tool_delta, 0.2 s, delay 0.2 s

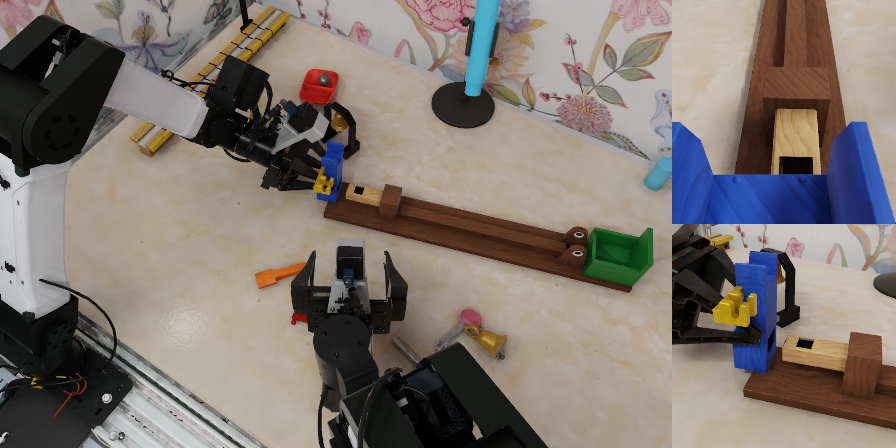R 14 630 356, 3 13 99, 100 -1 -3, 93. L -17 659 525, 90 37 -24, -26 0 -97, 35. Camera 714, -1 83 55, 100 1 0

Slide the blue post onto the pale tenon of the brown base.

R500500500 L502507507497503501465
